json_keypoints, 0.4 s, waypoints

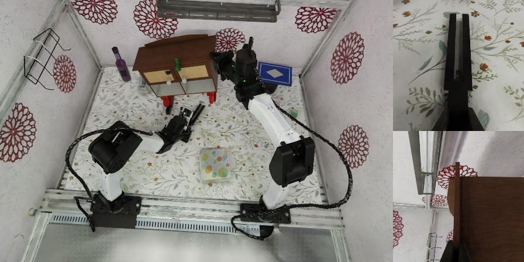R 506 -57 350, 80 58 -17, -1 -27 -96, 6. L 374 39 17, 69 -35 -64, -45 -89 0, 20. Camera -122 -21 935, 46 1 -89, 5 -100 1
{"right": {"points": [410.9, -126.7, 370.4, 506.5, -53.4, 362.4, 506.2, -60.3, 337.4]}, "left": {"points": [291.7, 80.6, 93.2, 365.4, 21.0, 17.0, 383.2, 56.5, 16.8]}}

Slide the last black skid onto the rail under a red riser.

{"right": {"points": [411.0, -126.8, 370.2, 506.6, -54.4, 359.4, 506.3, -59.7, 340.1]}, "left": {"points": [291.1, 81.3, 111.8, 366.4, 27.5, 34.0, 379.3, 53.2, 34.1]}}
